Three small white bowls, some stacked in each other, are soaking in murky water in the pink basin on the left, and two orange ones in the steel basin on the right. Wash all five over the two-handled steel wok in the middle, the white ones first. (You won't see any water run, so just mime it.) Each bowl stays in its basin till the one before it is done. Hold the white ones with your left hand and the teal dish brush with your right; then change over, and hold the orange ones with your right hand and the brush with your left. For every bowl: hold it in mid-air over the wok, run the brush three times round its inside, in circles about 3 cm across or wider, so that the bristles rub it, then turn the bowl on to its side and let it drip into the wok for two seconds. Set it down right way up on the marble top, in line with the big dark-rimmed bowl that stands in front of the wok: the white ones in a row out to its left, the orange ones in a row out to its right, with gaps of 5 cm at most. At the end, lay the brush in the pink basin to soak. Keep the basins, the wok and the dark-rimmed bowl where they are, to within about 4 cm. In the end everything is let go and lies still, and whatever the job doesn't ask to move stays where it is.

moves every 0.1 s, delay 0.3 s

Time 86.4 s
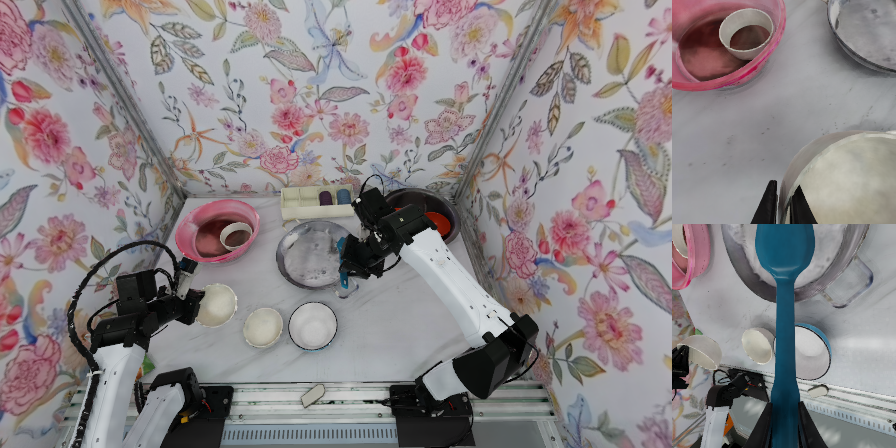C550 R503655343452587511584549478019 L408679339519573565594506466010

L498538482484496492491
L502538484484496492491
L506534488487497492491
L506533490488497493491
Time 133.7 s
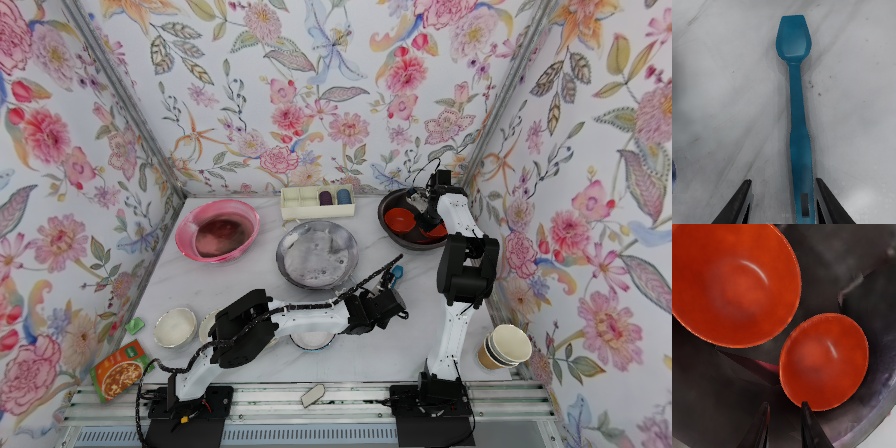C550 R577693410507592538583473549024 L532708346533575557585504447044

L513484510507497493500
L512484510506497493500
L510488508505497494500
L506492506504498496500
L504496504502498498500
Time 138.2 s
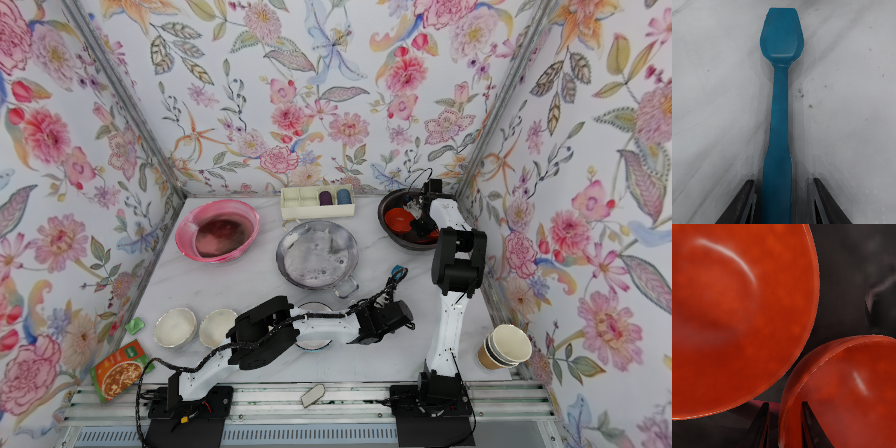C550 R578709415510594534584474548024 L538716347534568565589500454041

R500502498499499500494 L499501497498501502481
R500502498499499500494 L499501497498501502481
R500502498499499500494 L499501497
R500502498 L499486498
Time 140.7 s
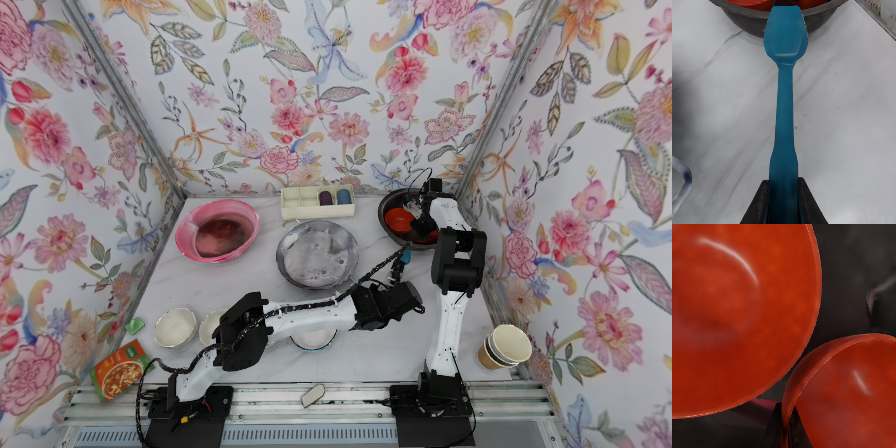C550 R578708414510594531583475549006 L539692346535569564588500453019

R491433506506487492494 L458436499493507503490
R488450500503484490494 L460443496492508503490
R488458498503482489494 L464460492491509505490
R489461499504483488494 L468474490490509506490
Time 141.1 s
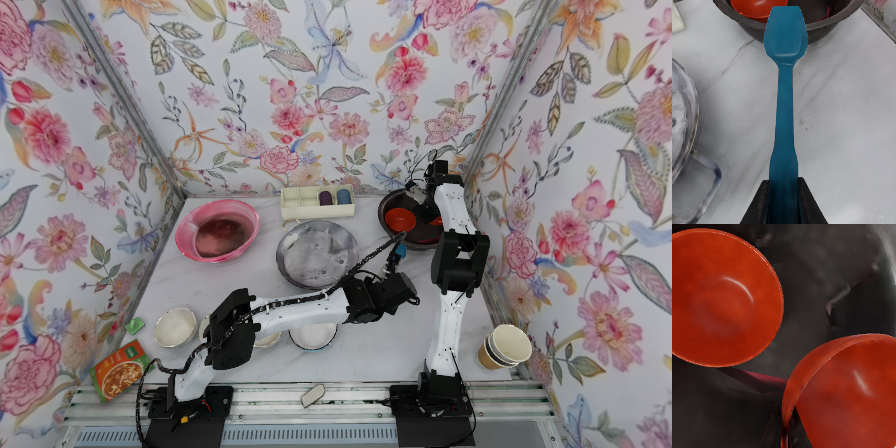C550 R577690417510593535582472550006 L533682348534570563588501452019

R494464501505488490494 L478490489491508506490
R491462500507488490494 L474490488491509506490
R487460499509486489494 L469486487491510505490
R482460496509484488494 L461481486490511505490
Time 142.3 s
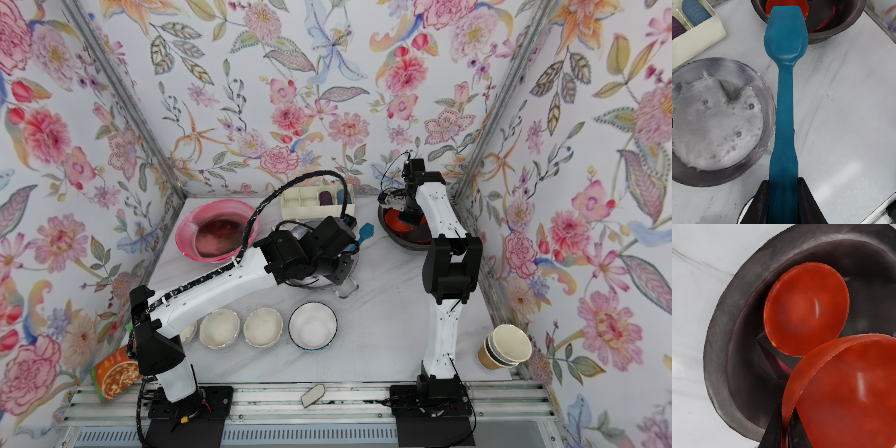C550 R560685407512594531544467583006 L501655349538579549580499440019

R485463505515489492494 L473511488491510502490
R484464504515488491494 L470514486491511503490
R479466499514486490494 L461514486490510503490
R482465502514489492494 L470510487492509502490
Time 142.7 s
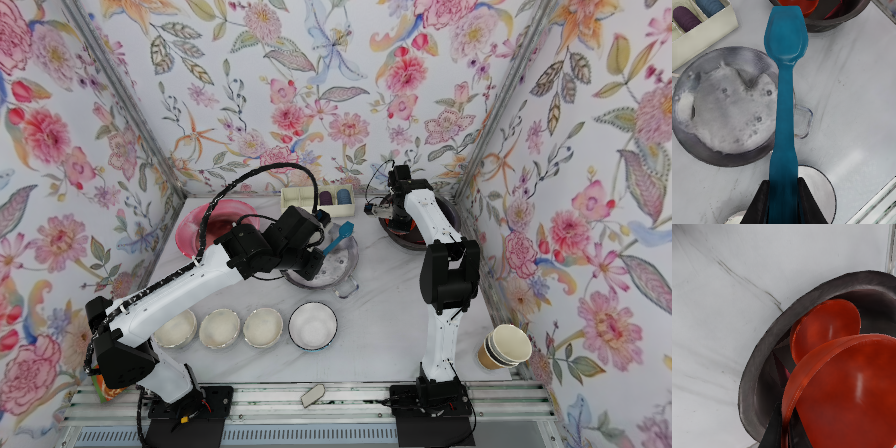C550 R551685403512593535528464589006 L487653350540580545577498436019

R482464503514489493494 L471508486492510501490
R482465503514489493494 L469510485491511501490
R479467499514487491494 L461513486490511502490
R483467501513489493494 L472511485491510501490
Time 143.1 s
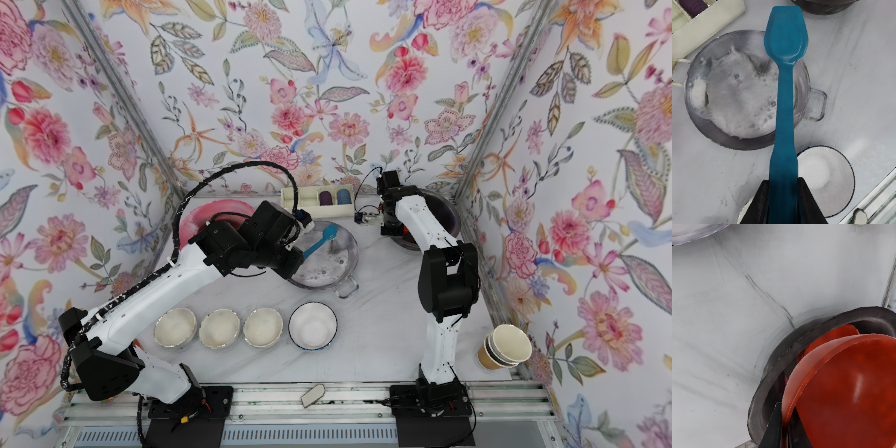C550 R543685399512592538512461591006 L475653350539582541575497433019

R481466501514489493494 L474510483491511500490
R482466502514489493494 L472511483490512500490
R478467499514487492494 L463512485489511500490
R482466502513490494494 L474511485490510500490
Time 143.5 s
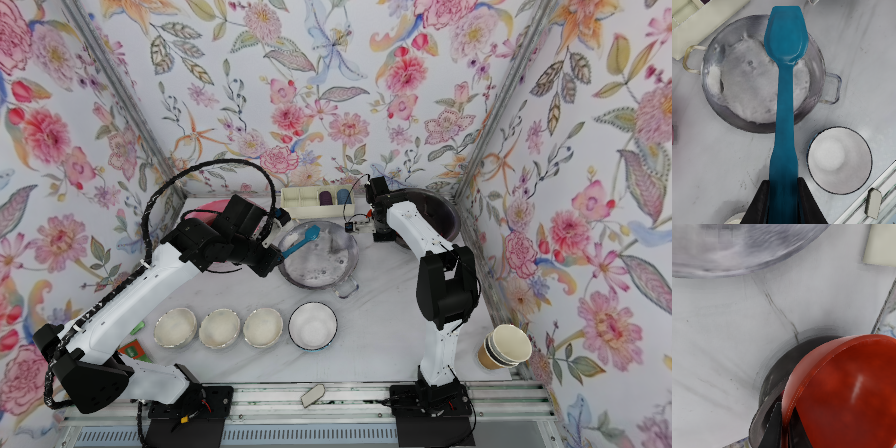C550 R536686396512591540497460592006 L463653350539584538572497431019

R481467502514489495494 L477511482490512499490
R481468501514489494494 L475511481489513499490
R478469498513487493494 L466510483489512498490
R481467502513490495494 L478508483490511498490
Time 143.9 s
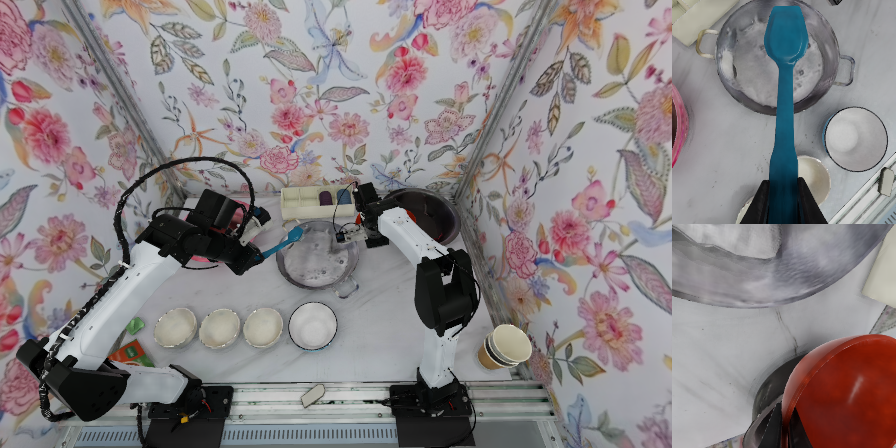C550 R529686392511590543482460590006 L451653351538586534570497429019

R478467501513488495494 L482505489491509496490
R477469498513487494494 L482502496492507496490
R477469497513487493494 L480501503492504495490
R471469496513485494494 L504505509493502495490
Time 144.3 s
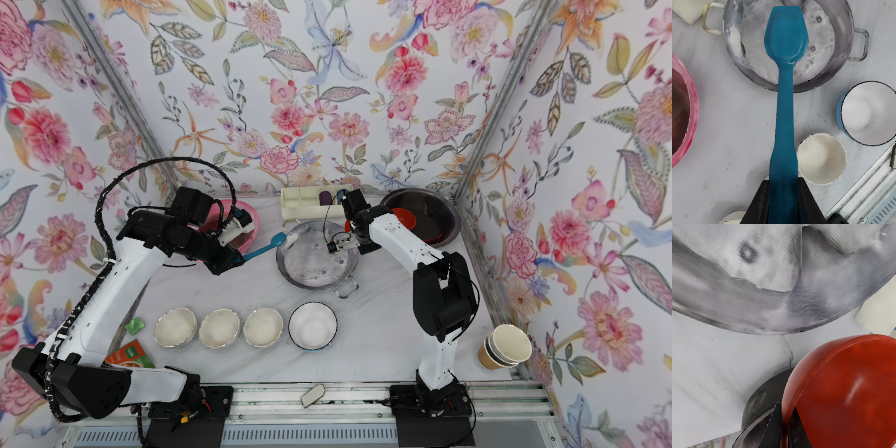C550 R522687389510589545467460586006 L438655350537589528568495426019

R471469497513485494494 L530508511493501494490
R474470498513486494494 L543507513494500493490
R472470496513485494494 L544509516495499494490
R472471496513485494494 L537511517496498495490
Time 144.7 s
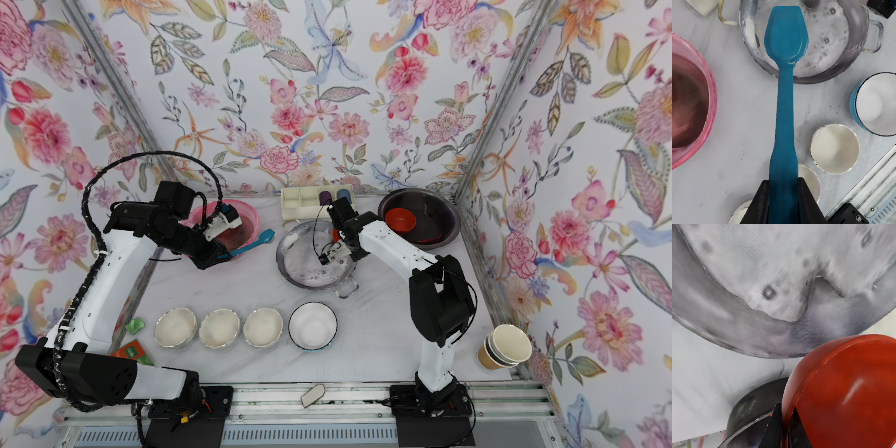C550 R513687384509588547451463579006 L431655353536589527568495427019

R473470497513487495494 L533514514495499496490
R482469502512492498494 L524511509495499496490
R486469504512494499494 L521509507496500496490
R488470505511495499494 L520509505496500496490
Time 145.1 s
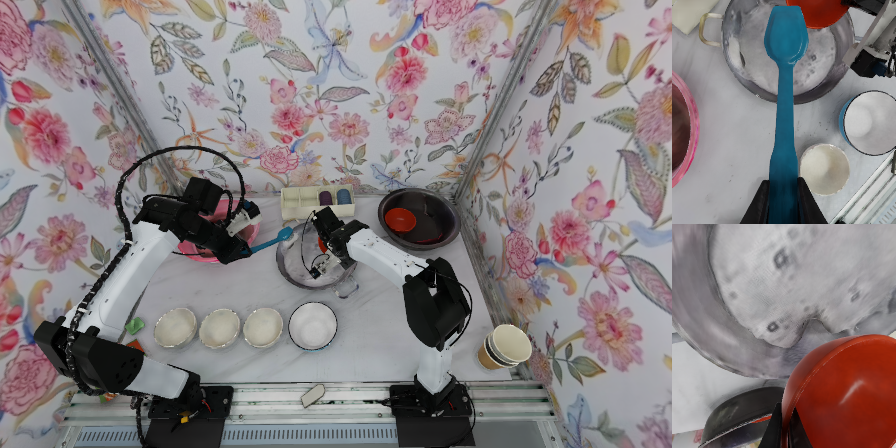C550 R504688379507587550434466568006 L443657358538589525566493426019

R488471505511495499494 L521509504495501497490
R486472504511495500494 L520510504495501497490
R487472506511496501494 L518510503495501497490
R489473507511497501494 L516510502495501497490
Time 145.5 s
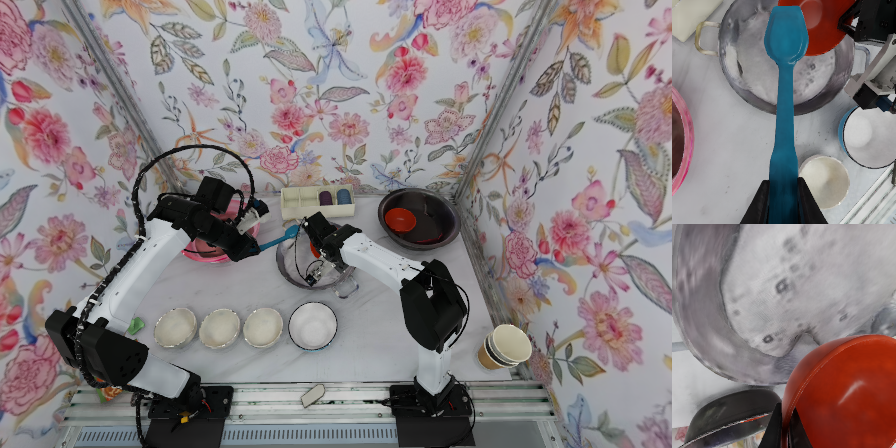C550 R499688376505586551427468561006 L447658360538589526567493426019

R490473507511497501494 L516509501494501497490
R489474507510497501494 L516510501494501497490
R490474507510498501494 L516509501494501497490
R493474508510499502494 L513509499495501497490
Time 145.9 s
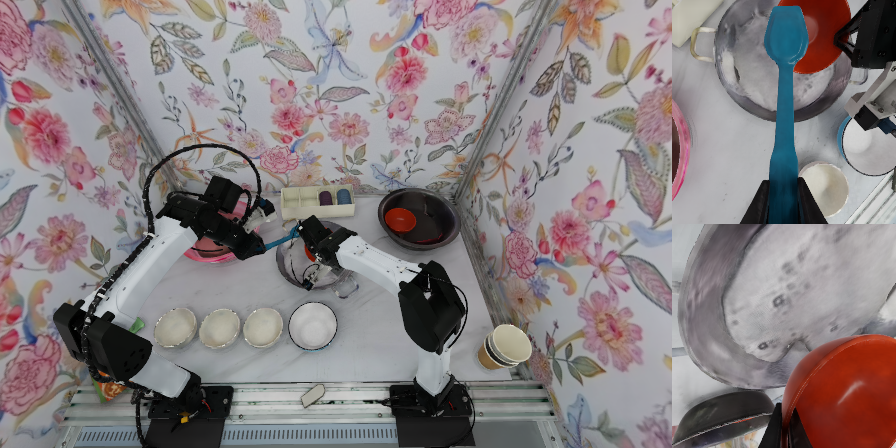C550 R496688374504585552423469556006 L450659362538589526566493426019

R495474510510501502494 L511507498495501497490
R496475511510501502494 L510507498495501498490
R497475511510501502494 L510507497495501498490
R496475511509501502494 L510507497495501498490
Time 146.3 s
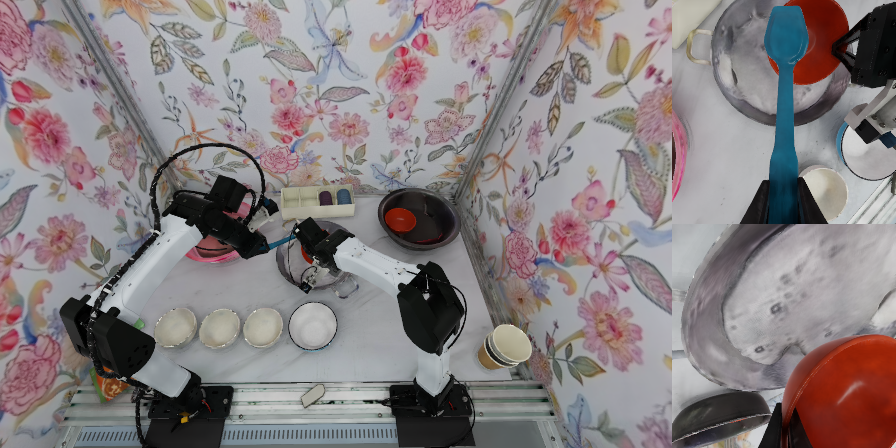C550 R494688373503585552421470553006 L452660363539589525566492426019

R496476510509501503494 L508507496495501497490
R496478508507501503494 L506504496496501497490
R497482506505501503494 L504501496497501498490
R498487503503500503494 L503501497
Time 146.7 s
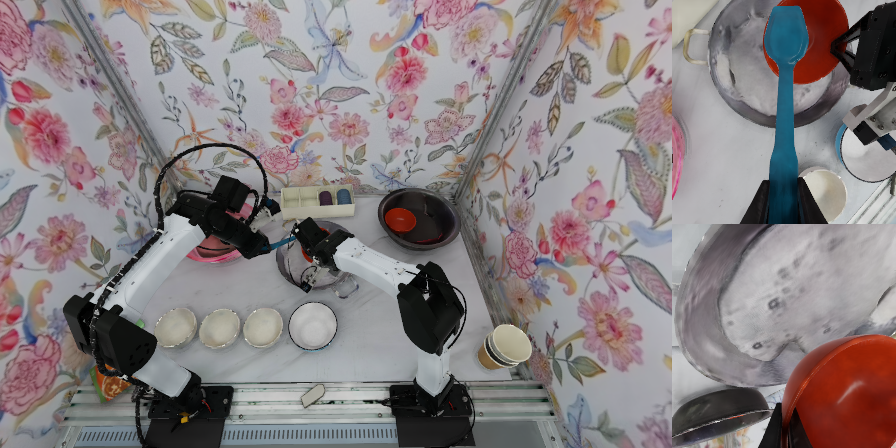C550 R494687374504584555421469553006 L453661363538589524566491426019

R499493501 L501501498
L501501498
R501502499 L500499498
R501504499
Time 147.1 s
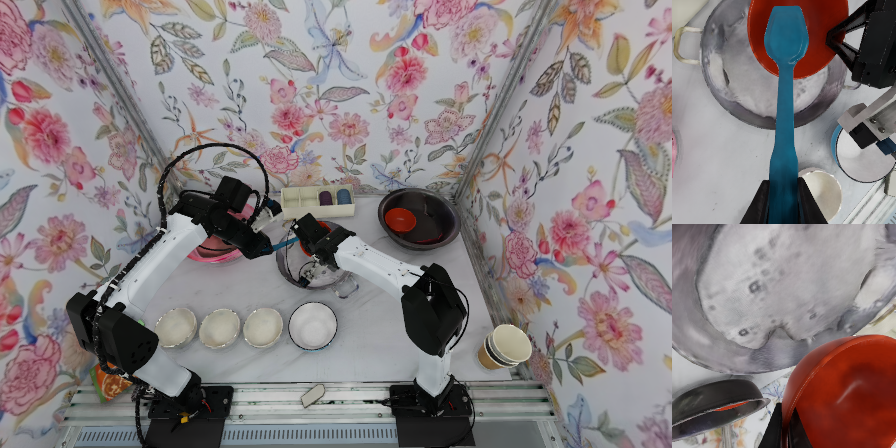C550 R493682376502581559422464551006 L454662363540589522566488426019

R501504499
R501503499
R500503499
R500503499
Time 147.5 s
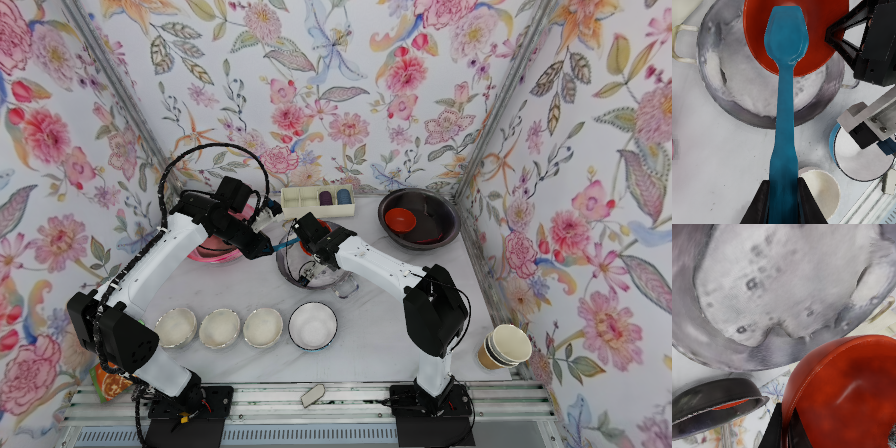C550 R493681376501580560422463551006 L454662362540589521566487426019

R500503499
R500503499
R500503499
R500503499
R500503499
R500503499
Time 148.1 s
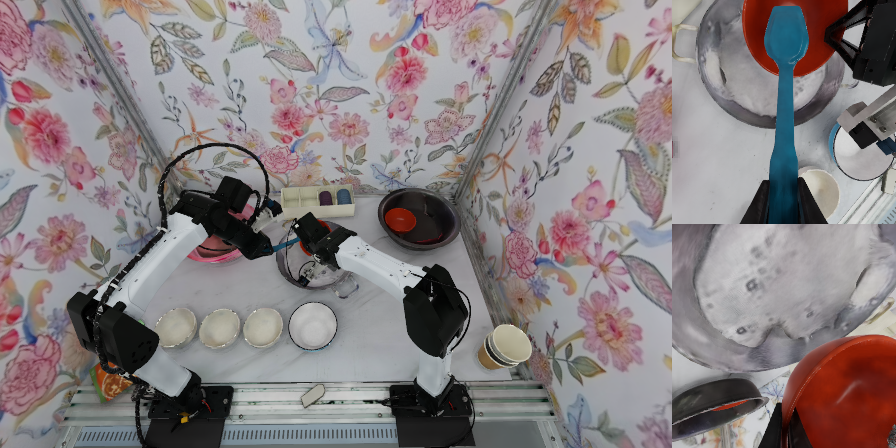C550 R493681376501580559422463551006 L454662362540589521566487426019

R501502499 L506504503504499499490
R501503499 L512507505507499499490
R501502500 L515509507510498499490
L509505508510497500490
L504500509509497499490
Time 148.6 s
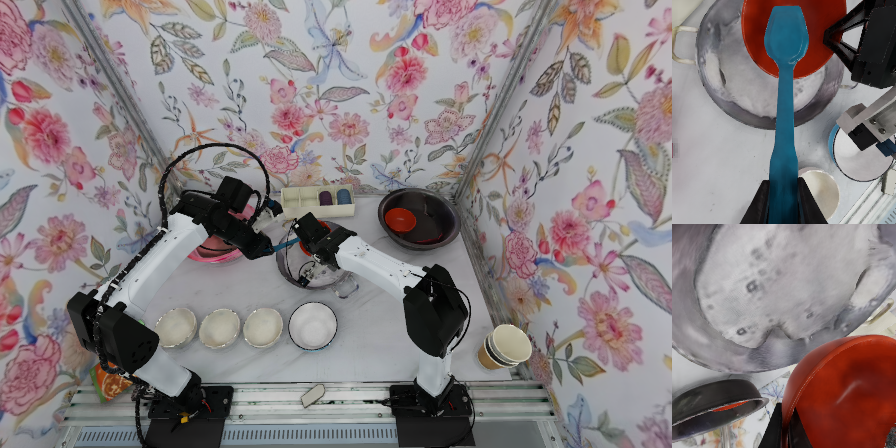C550 R493681376501581559422463551006 L455662362541589521565488425019

L501499508507497499490
L500502505504497500490
L501504503503498501490
L501506502
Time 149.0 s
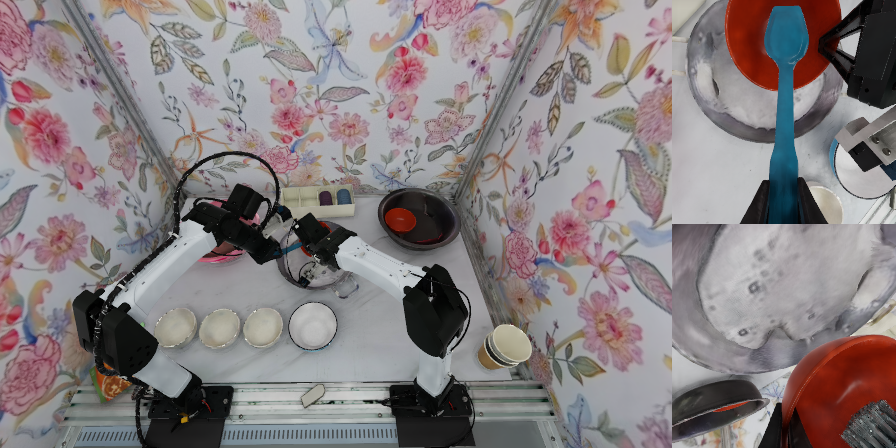C550 R493682376501581559422464551006 L460666363541588524565490424019

L501508502502498501490
L499508502
L498505503
L497503503
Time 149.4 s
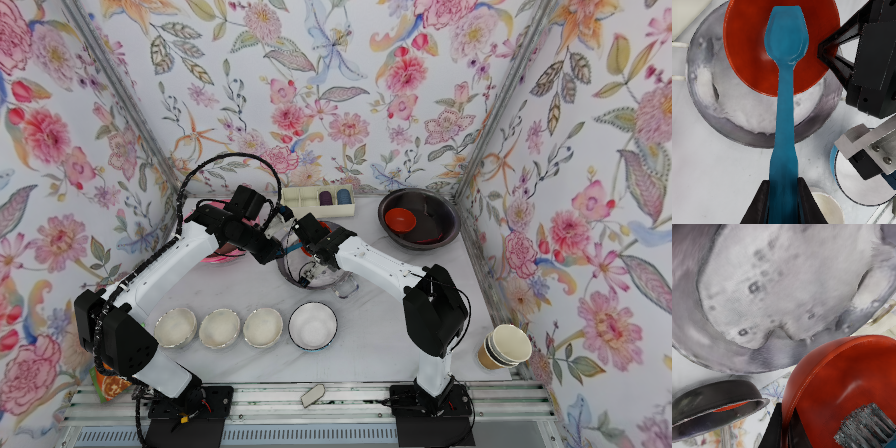C550 R493682376501581559422464551006 L461667363542587525565491424019

L496504503
L496503502
L496504502
L497502502
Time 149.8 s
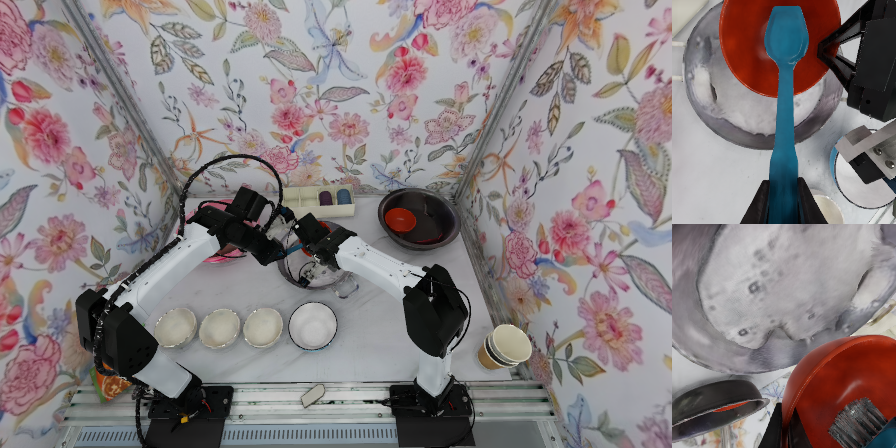C550 R493682376501581559422464551006 L462668363542587525565491424019

L498499502
L499496501
L499496500
L499497499
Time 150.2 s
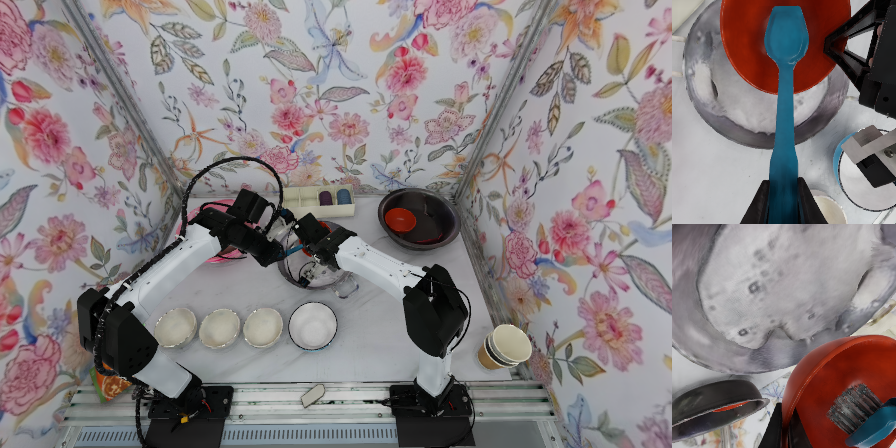C550 R493682376501581559422464551006 L461670364540588526566492425019

hold
hold
hold
hold
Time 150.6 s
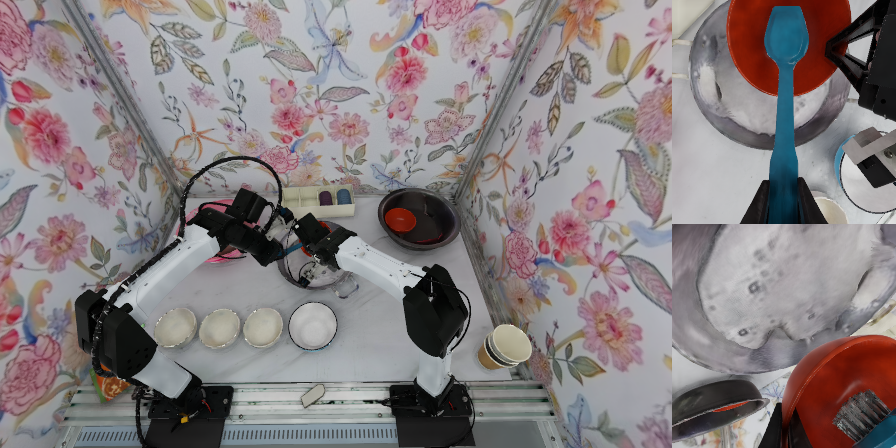C550 R493682376501581559422464551006 L461669364540587528566493425019

L501500515505497499490
L503499531511493498490
L503499531511493498490
L518501521506500493490
L533503510502508488490
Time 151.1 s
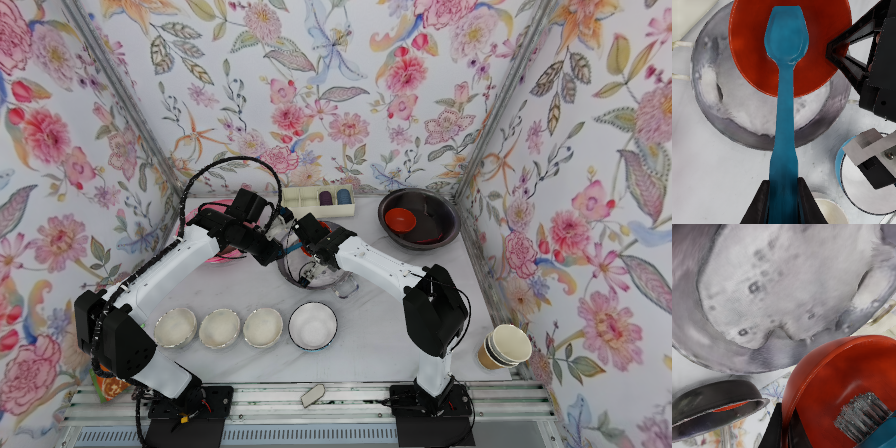C550 R493682376501581559422464551006 L461669365540586530567494426019

L533503508500508488490
R500501497 L528510493494511492490
R499502497 L522514479489514495490
R498502496 L506521474486510504490
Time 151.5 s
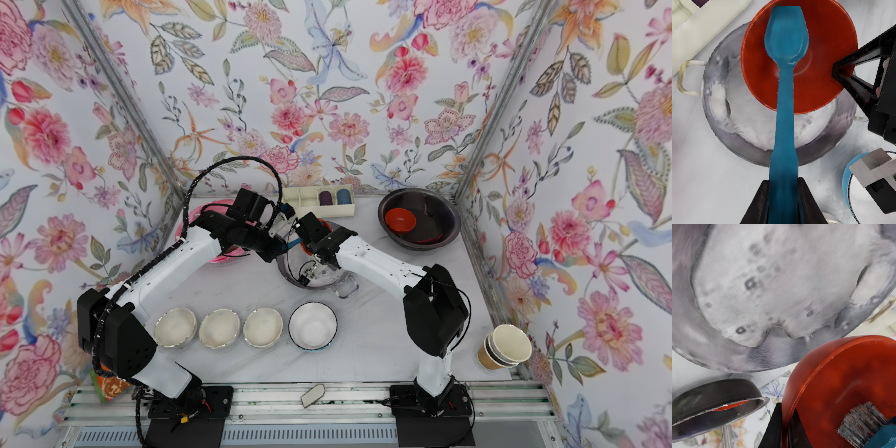C550 R493681377501580560423463551006 L464669369544583534567495426019

R498501497 L490528473484507513490
L488525480487504513490
L477520493492498516490
R501499502 L469515504498494519490
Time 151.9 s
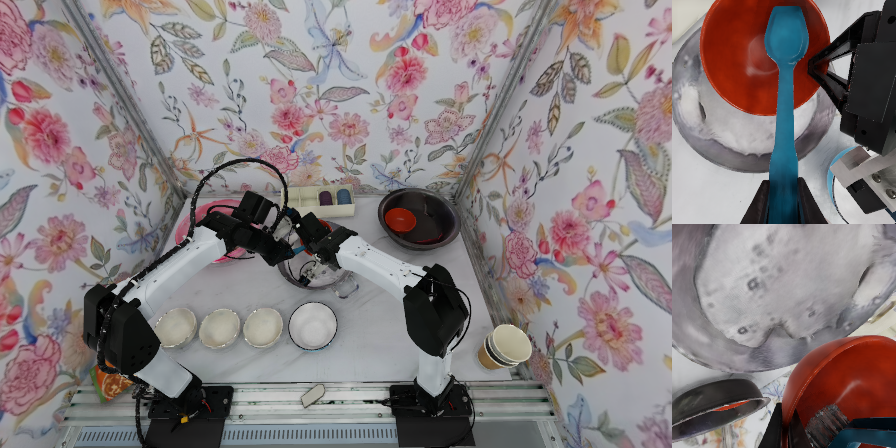C550 R493681376501581559422464551006 L467671365548584525562488422019

R500499503 L470500517505490515490
R500499503 L474486526511487509490
R501498503 L493481529513491498490
R501498503 L509479532514494490490
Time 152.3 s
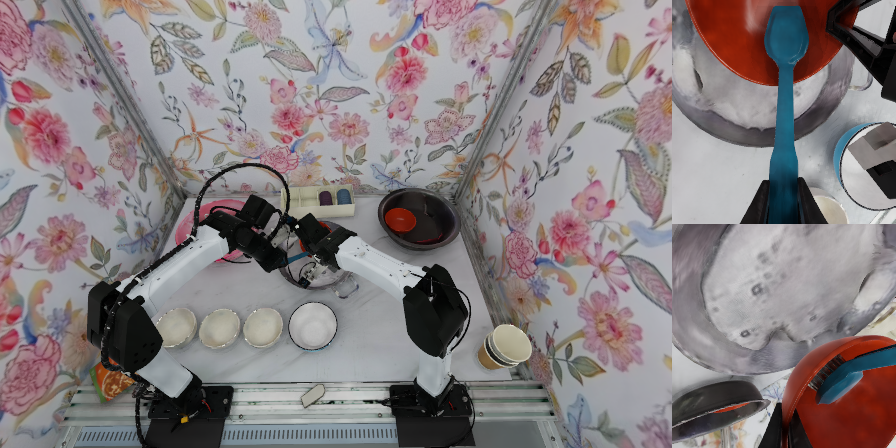C550 R493682375501581558422465551006 L462676362536591521565492424019

R501499502 L514482528512496489490
R502499502 L526488516506503486490
L537492507503509483490
R499501498 L533494505502509485490
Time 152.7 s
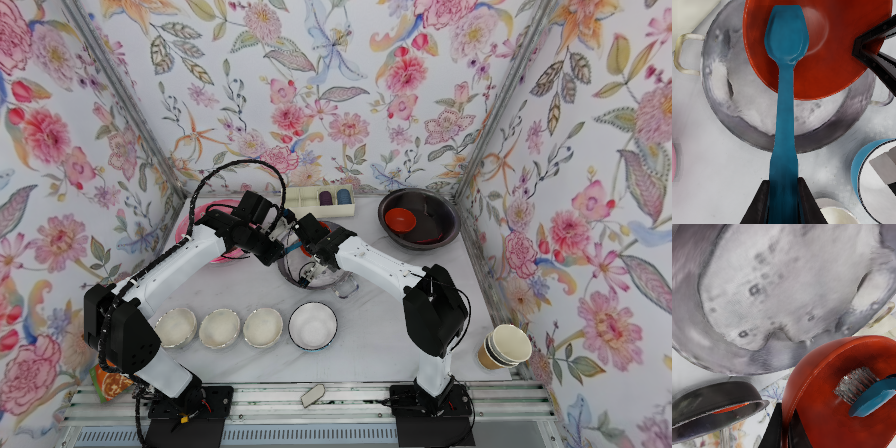C550 R493682376501581559422464551006 L460672368535588532569499428019

R499501498 L525502491495511490490
R498502497 L519509477489514495490
R498502497 L516509478489512497490
R499501498 L500518478488508506490
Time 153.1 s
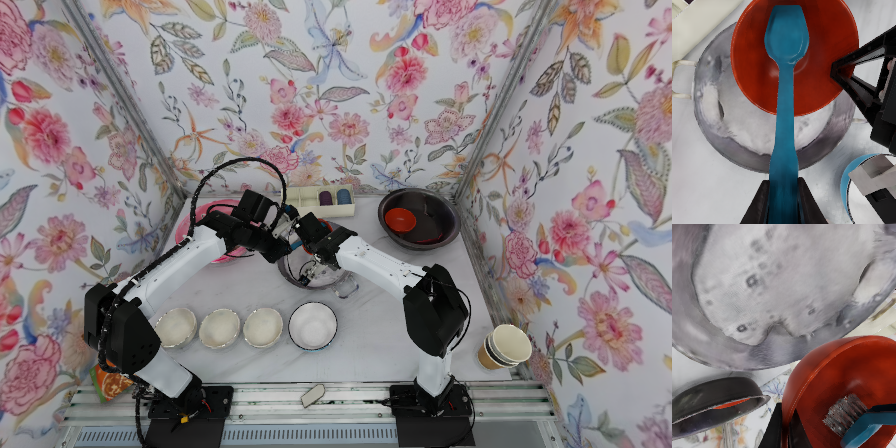C550 R494681377502580560423463551006 L466671369545584532566493426019

L485525480487504514490
L473523491491498519490
L464519502496493523490
L468500517505489516490
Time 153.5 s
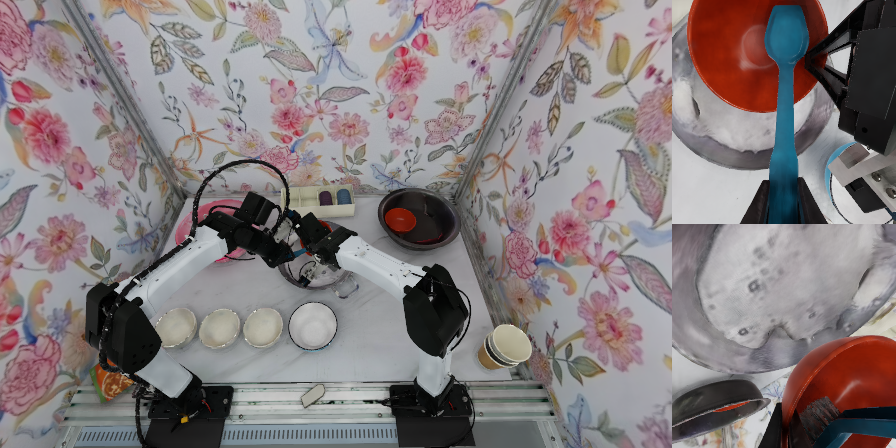C550 R493682376501581559422464551006 L467673364547586523562487422019

L474486525511487509490
R500499502 L494482529513491498490
R501498502 L511479532514494489490
R501499502 L515482528512497488490
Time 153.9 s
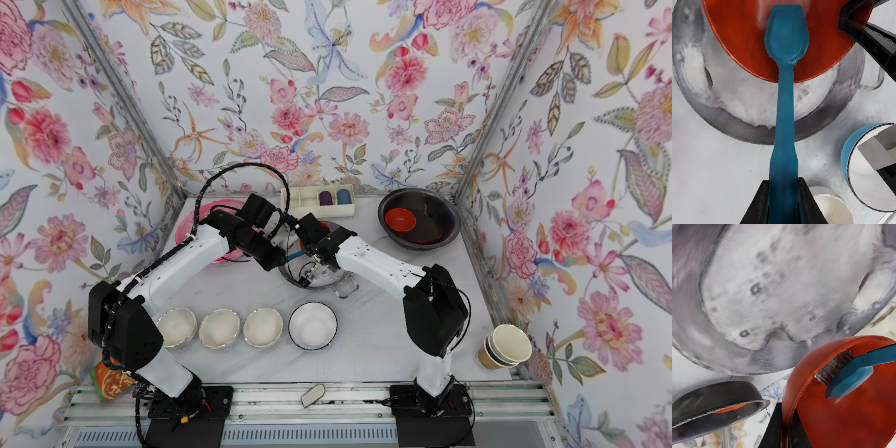C550 R493682376501581558422464551006 L460675363533591523566495425019

R501499502 L527489515506504485490
L537492506502510483490
L533493504501510485490
R499501498 L523501490494511491490
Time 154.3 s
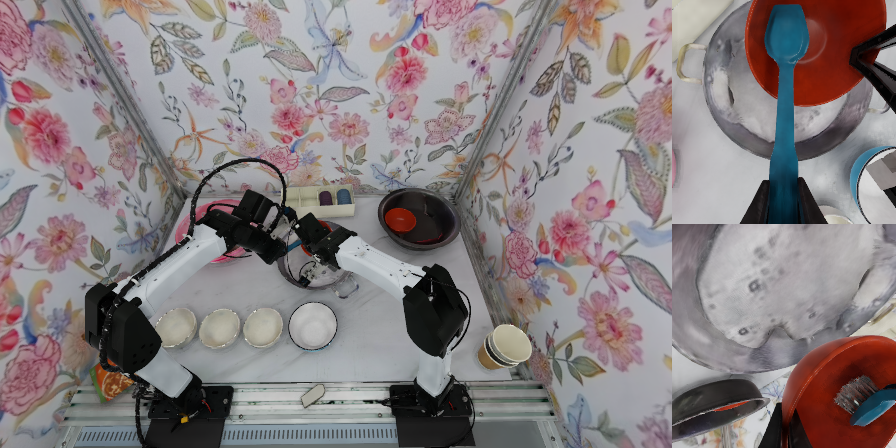C550 R493681376501581559422464551006 L462672369537587533569498428019

R497501498 L517509477489513496490
R498501498 L513511478489512498490
R499501498 L499519479488508506490
L485526481487504514490
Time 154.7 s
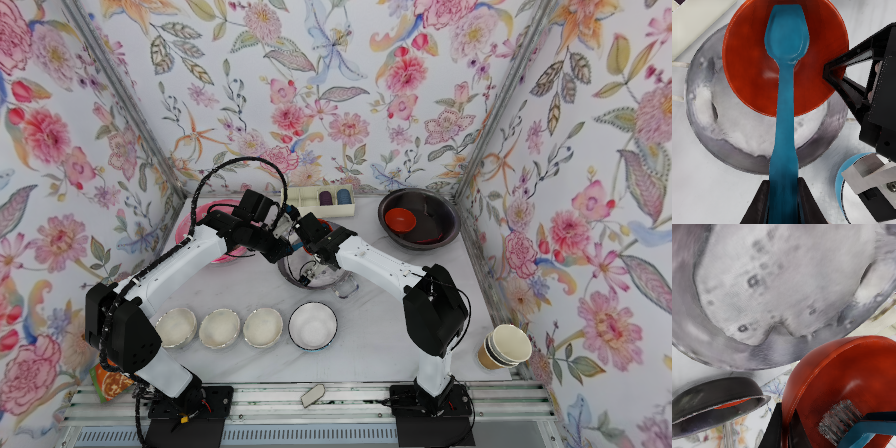C550 R494681377502580560422464552006 L467670368546583530565491424019

L472524492491497519490
L463519503497492523490
L468499517506489515490
R501499502 L476484526512487508490
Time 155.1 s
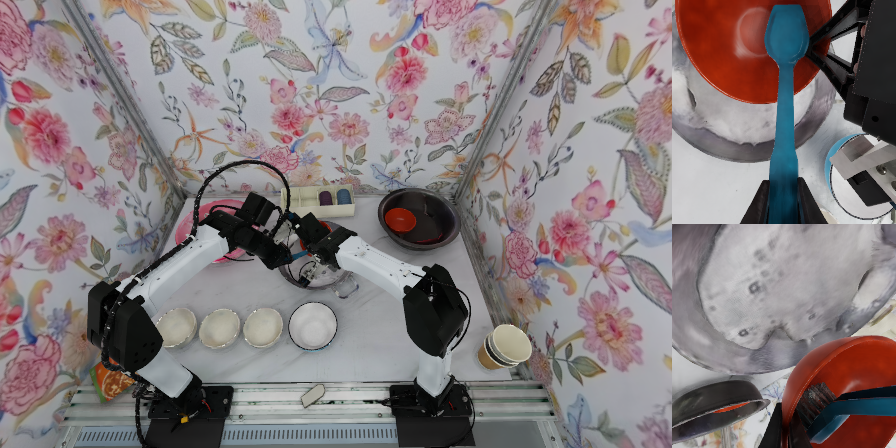C550 R493682376501581558422464551006 L465674362543588520562487423019

R501498502 L496480529513491497490
R502499502 L511477533514494489490
R502499502 L517481528512498488490
R502499501 L528487515506505485490
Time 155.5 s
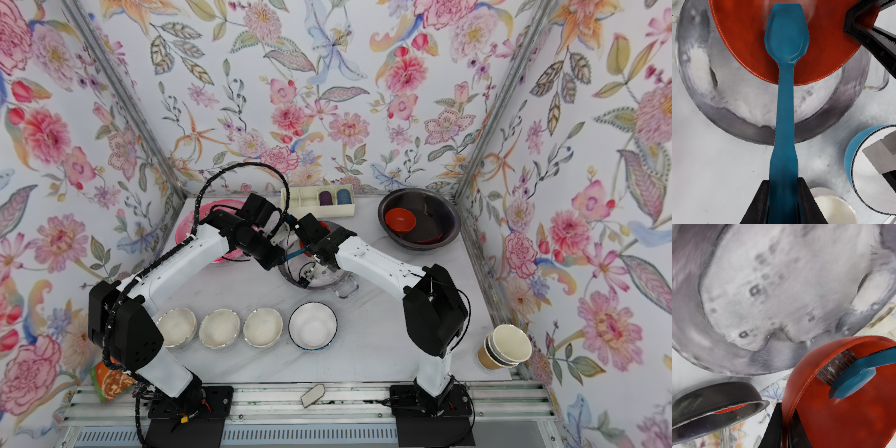C550 R493682375500581558422464551006 L460675365532591526568497426019

L538492504501511483490
L533495502500510485490
R499501498 L523504489494511491490
R498502497 L515511477488512497490
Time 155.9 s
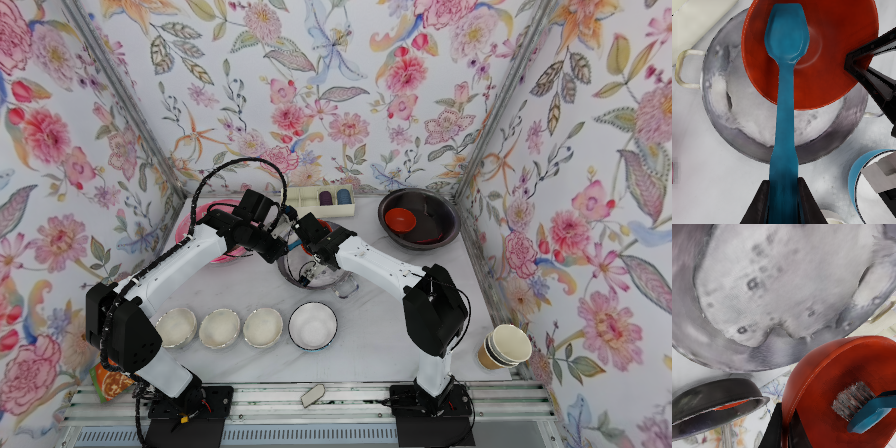C550 R493681376502580560422464551006 L463671369540586533568497427019

R498501497 L511512478489511499490
R498501498 L498520478488508507490
L483526482488503515490
L474523492491498519490
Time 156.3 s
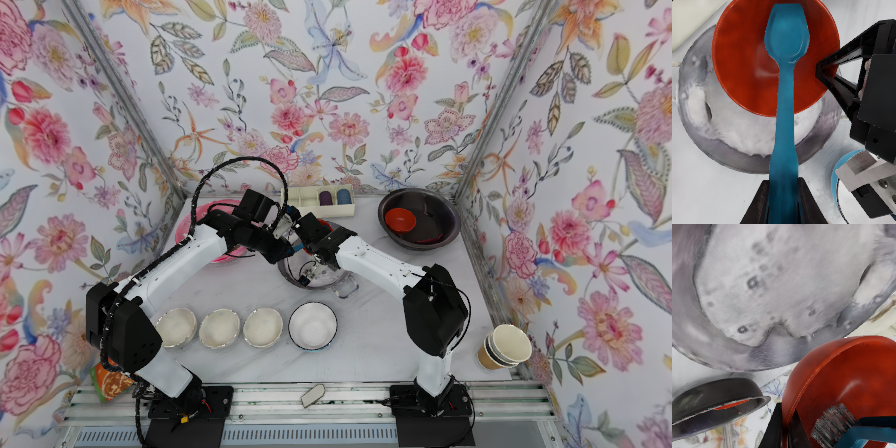C550 R493681376502580559422463551006 L467671366547584526563489423019

L469518501496494520490
L470510508500493518490
R501499502 L478508506500495513490
R501498502 L493493503502498502490
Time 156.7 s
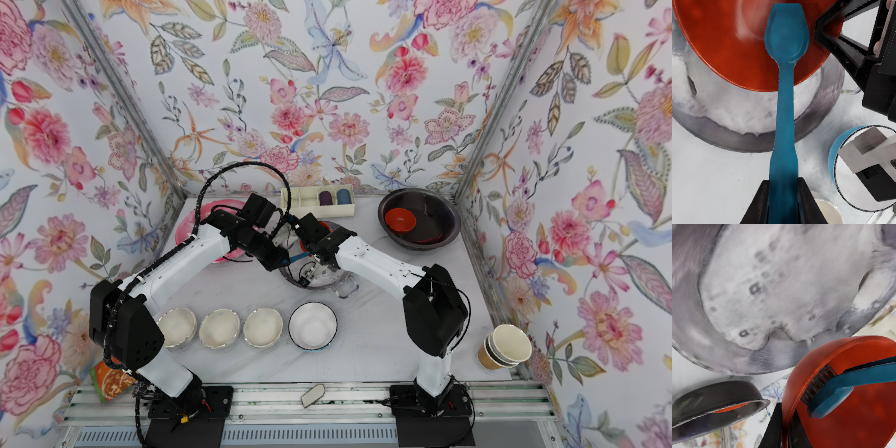C550 R493682376501581558422464551006 L463675362538590519564489424019

R502498503 L503481501504500492490
R502498503 L503481501504500492490
R502498503 L502484501503500493490
R502498502 L502493501501500496490
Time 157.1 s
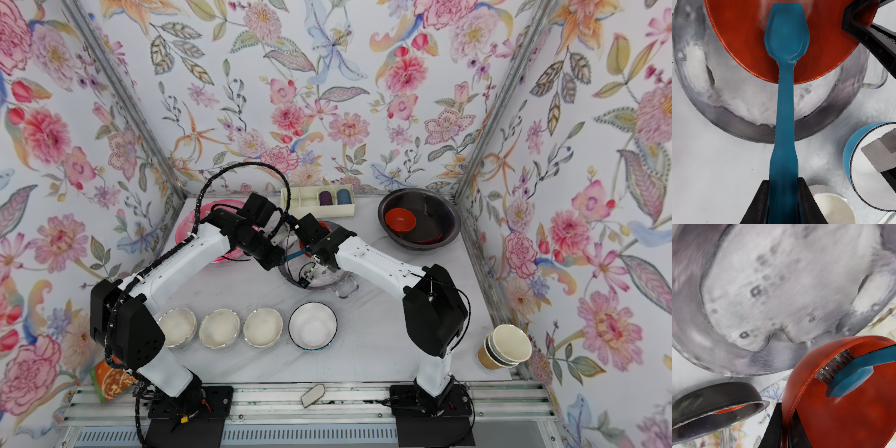C550 R493682375500582558422464551006 L460675363532592522566495425019

R501499502
hold
hold
hold
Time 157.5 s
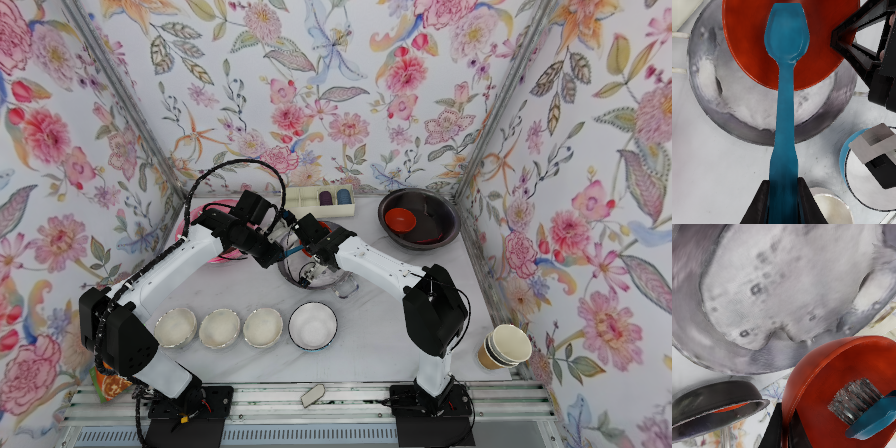C550 R493682376501581558422464551006 L461671364536589527566496425019

hold
L500502500
L500502500
L500502500
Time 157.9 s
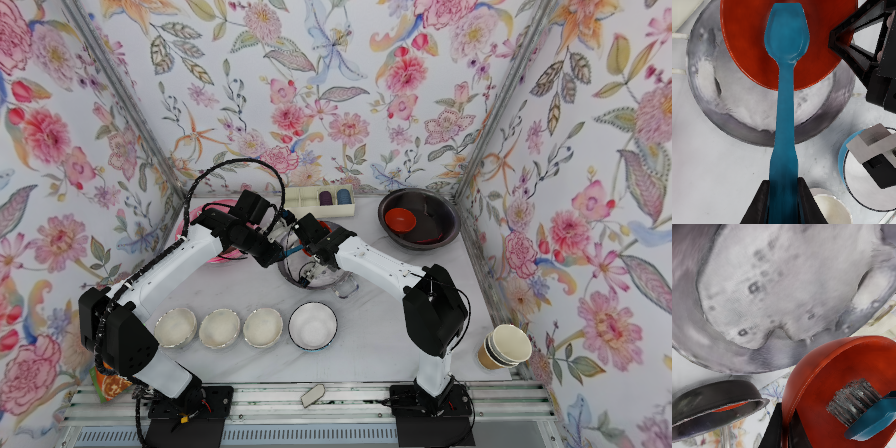C550 R493682376501581559422464551006 L461670364537589526566495425019

L500502500
L500502500
L491491496
L483479492498501500490
L478472488
L473467483500504499490
L469470475500507499490
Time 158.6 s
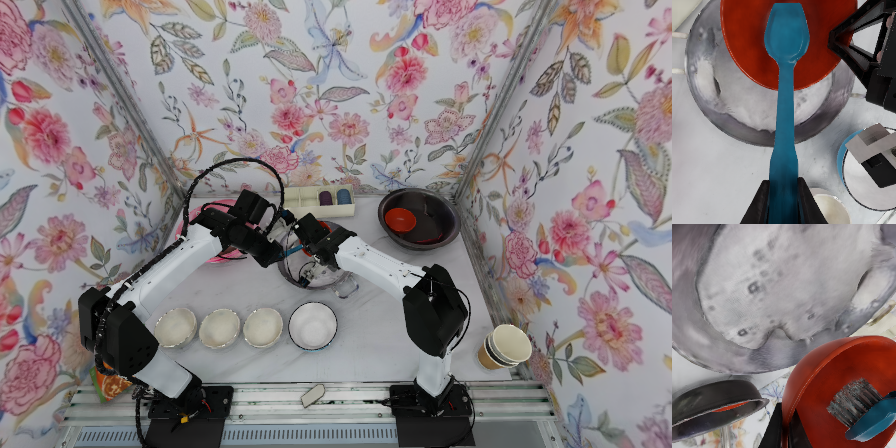C550 R493682376501581559422464551006 L460670364538589525566493425019

L463472470500508499490
L473478474500508500490
R502498500501500494494 L473481476501507500490
R503497501502500489495 L471484478501506500490
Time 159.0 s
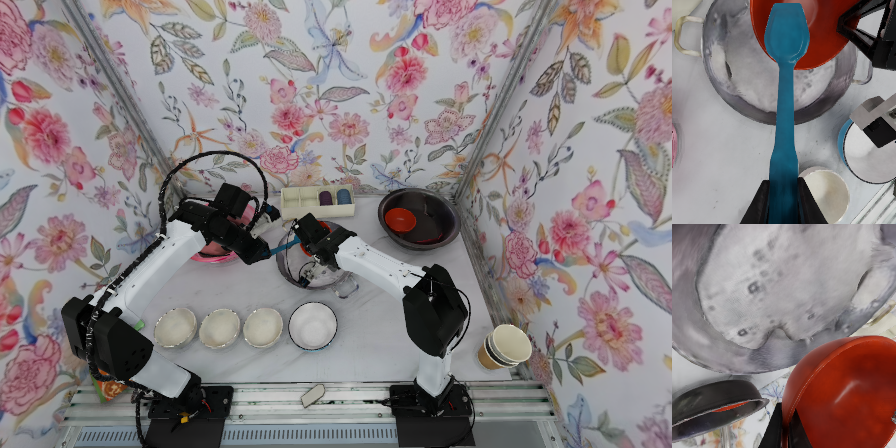C550 R493682376501581559422464551006 L450664361538589524567491426019

R505496502503500486495 L465483480502503499490
R504499501502499486495 L472485481502503499490
R507501500501499481495 L487490482500505500490
R509499501502499476495 L499496485499506500490
